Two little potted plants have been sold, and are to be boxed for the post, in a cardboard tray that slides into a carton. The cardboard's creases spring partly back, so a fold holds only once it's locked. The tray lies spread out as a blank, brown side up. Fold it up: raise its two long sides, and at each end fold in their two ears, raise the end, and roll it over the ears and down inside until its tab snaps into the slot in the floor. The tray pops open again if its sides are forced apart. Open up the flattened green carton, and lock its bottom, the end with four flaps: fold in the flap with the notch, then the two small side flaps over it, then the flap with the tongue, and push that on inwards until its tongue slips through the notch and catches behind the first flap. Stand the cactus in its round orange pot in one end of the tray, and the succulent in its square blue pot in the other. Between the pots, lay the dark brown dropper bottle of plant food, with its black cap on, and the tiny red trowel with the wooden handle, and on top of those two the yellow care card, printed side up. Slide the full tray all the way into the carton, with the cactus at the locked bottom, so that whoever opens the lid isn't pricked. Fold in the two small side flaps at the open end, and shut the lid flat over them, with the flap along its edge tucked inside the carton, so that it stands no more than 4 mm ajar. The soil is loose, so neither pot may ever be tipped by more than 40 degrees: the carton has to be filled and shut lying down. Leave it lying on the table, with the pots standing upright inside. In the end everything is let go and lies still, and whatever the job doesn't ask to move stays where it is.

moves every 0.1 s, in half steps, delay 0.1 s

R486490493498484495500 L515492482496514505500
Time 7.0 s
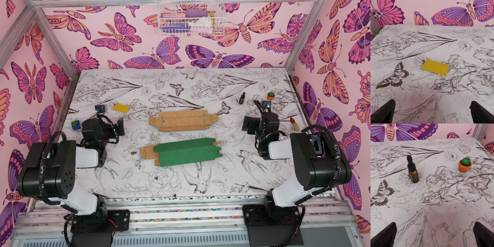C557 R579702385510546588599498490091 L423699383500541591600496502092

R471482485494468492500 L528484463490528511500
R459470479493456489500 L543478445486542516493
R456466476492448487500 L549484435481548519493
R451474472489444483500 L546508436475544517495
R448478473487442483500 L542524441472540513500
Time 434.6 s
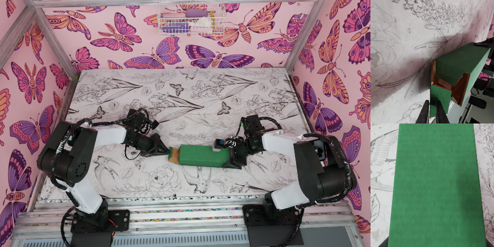C557 R541713342440580505506498600067 L485709347577563494563423501009

L494490498506502489500
L488494498506502489507
L484496498506502489507
L482496498505502491500
L489498496505504493500
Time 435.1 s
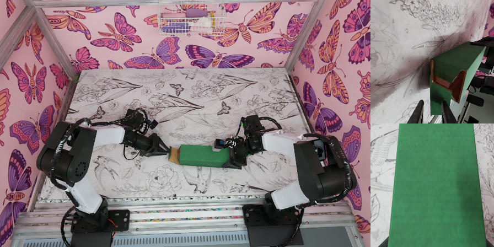C557 R541713342440580505506498600067 L484708347580560493560420500022

L494498492502504494500
L496498492502504494500
L496500492
L496500494
L496502494
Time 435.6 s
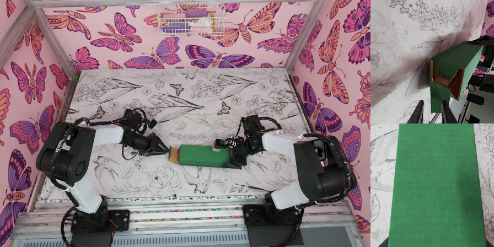C557 R541713342440580505506498600067 L483707348581558494558419497022

L498502495
hold
hold
hold
hold
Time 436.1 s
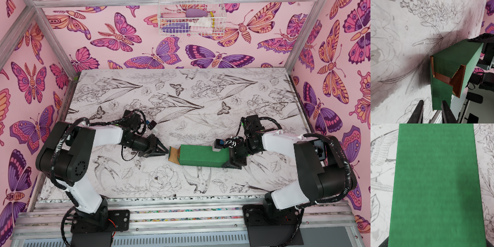C557 R541713342440580505506498600067 L483708347582557493557418497022

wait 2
L506498502501498498500
L513496500501498496500
L517496500500498494500
L521492501500500494500
L523492502501500492500
L523494500499500491500
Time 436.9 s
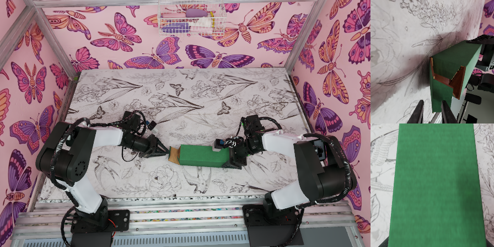C557 R541713342440580505506498600067 L484708347583556494556417498022

L522498499499500491500
L522500499498500493500
L522502499498502493500
L520504499
L518506498
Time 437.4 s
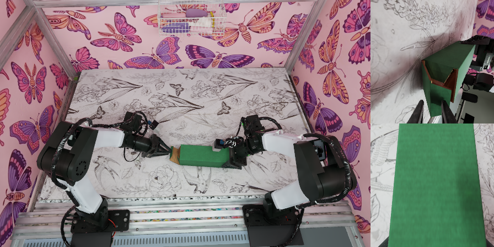C557 R541713342440580505506498600067 L486707347586551494551414498022

L518508496499500497500
L523504495
L525500496498500495500
L522500497
L522498497
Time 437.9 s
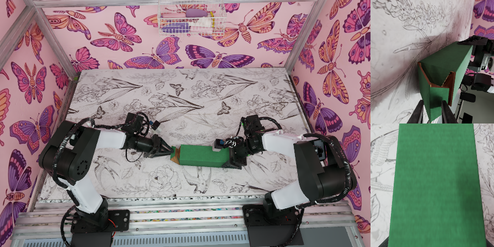C557 R541713342440580505506498600067 L489707347587549495549413498022

L523498495498502495500
L520498497
L516500497
L512502496
L510504495
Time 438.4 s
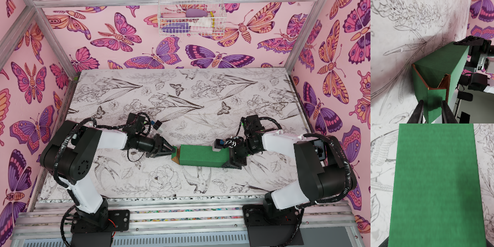C557 R541713342440580505506498600067 L490706347588547494547412499022

L510504495
L508504496
L505504498
L503504497
L501502498
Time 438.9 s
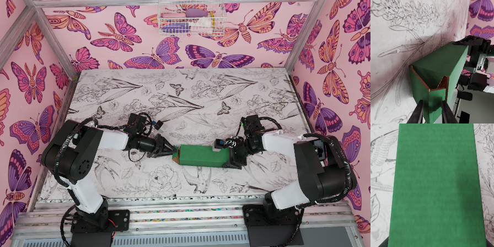C557 R541713342440580505506498600067 L492706347589546494546411498022

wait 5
L501504496
L504506495
L506506496
L506506496
L505504498
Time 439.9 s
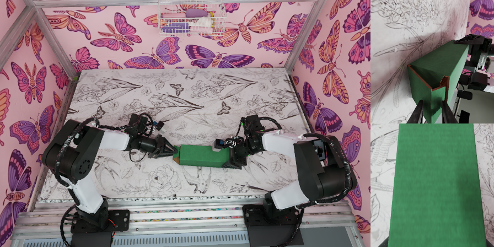C557 R541713342440580505506498600067 L493706346588546493546411498022

L504504499
L506504500
L506504500
L504504501
L502504501
